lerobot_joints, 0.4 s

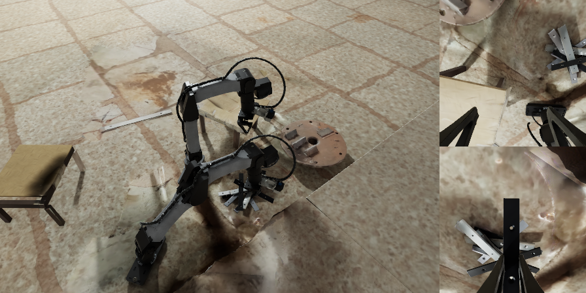R joints 49 139 135 -78 4 52, 336 139 100, 14 4 -99, -6 -100 -5, 21. L joints 34 89 96 -91 0 34, 231 385 243, 11 7 -99, 1 -100 -7, 93. Camera 408 -583 1112, -21 66 -72, 95 31 0
{"right_j1.pos": 49.4, "right_j2.pos": 138.8, "right_j3.pos": 134.5, "right_j4.pos": -78.3, "right_j5.pos": 4.4, "right_j6.pos": 52.3, "right_grip.pos": 23, "left_j1.pos": 34.1, "left_j2.pos": 88.8, "left_j3.pos": 96.5, "left_j4.pos": -90.6, "left_j5.pos": 0.2, "left_j6.pos": 33.6, "left_grip.pos": 100}

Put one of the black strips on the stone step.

{"right_j1.pos": 46.9, "right_j2.pos": 135.9, "right_j3.pos": 136.8, "right_j4.pos": -83.9, "right_j5.pos": 0.5, "right_j6.pos": 48.4, "right_grip.pos": 0, "left_j1.pos": 34.1, "left_j2.pos": 88.8, "left_j3.pos": 96.5, "left_j4.pos": -90.6, "left_j5.pos": 0.2, "left_j6.pos": 33.6, "left_grip.pos": 100}
